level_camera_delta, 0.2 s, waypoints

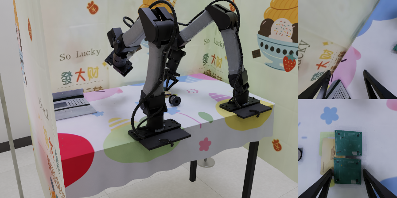R 71 489 1386, -39 88 -29, -51 6 86, 69. L -142 386 1340, -16 63 76, 77 56 -30, 75. Camera 523, 0 37 93, 100 0 0

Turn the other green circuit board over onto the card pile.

R500488500500500501505 L500500500500500500501
